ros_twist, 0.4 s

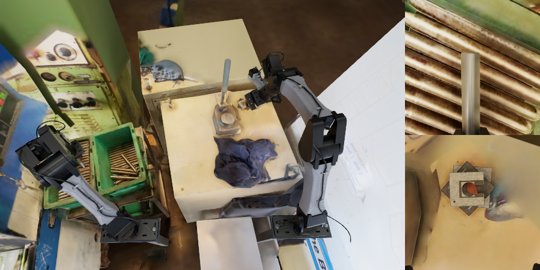R 489 -193 109, 31 16 -94, 43 -90 -1, 91. L 325 614 -57, 24 19 -95, 64 -77 0, 13. Camera -89 45 908, 46 0 -89, -2 -100 -1

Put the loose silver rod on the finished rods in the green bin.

right_twist: {linear: {x: 0.000, y: 0.000, z: 0.000}, angular: {x: 0.00, y: 0.00, z: 0.00}}
right_gripper: {position: 0.092}
left_twist: {linear: {x: -0.008, y: -0.007, z: -0.027}, angular: {x: -0.05, y: 0.06, z: -0.01}}
left_gripper: {position: 0.000}
